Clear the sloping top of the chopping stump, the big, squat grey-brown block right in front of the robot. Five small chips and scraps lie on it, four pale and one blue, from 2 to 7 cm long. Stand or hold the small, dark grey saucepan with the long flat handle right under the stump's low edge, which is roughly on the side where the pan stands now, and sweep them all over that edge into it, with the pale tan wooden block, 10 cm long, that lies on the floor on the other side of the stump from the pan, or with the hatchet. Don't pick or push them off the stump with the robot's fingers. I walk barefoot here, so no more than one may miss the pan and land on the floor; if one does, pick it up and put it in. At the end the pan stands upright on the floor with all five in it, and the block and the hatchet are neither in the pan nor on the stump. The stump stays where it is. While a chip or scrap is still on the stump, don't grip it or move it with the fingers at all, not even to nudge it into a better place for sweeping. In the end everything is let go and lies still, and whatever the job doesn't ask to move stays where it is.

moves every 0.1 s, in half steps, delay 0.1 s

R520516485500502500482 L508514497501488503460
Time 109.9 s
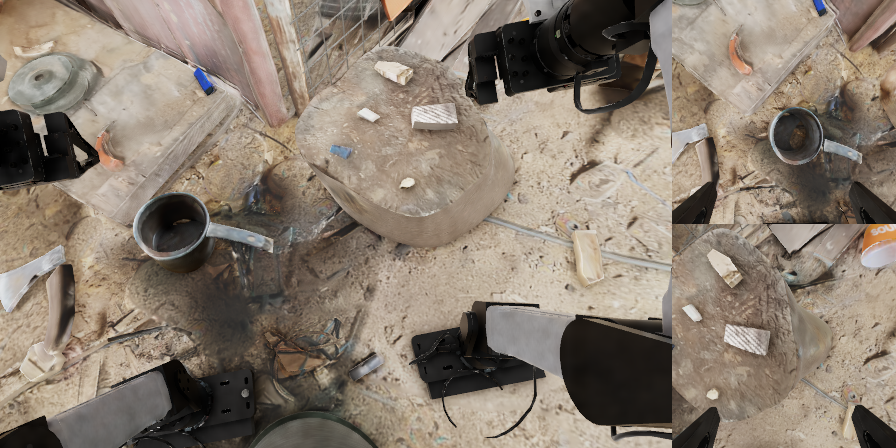C567 R546588331493589544599499517095 L413588308495589546599497516095

R543532470500506500482 L515530492501474503460
R548534465500506500489 L516532490503470504468
R548528461502502501500 L511524490506460505488
R544528464504498502500 L505522494509454509494
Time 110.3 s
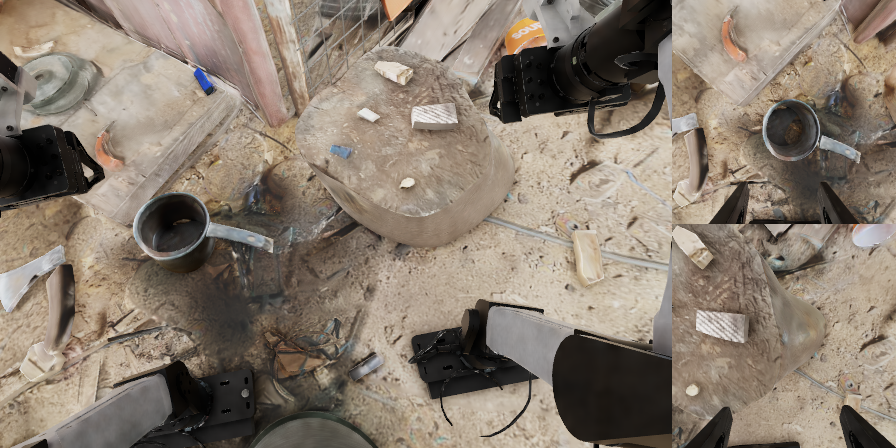C567 R554593326497590543599499510077 L418594306492590543597498524044

R540530468 L504522497509458509500
R539534465502496501500 L502526496509454509500
R541532466504496502500 L500526496509450509500
R537530469 L498522495509454509500
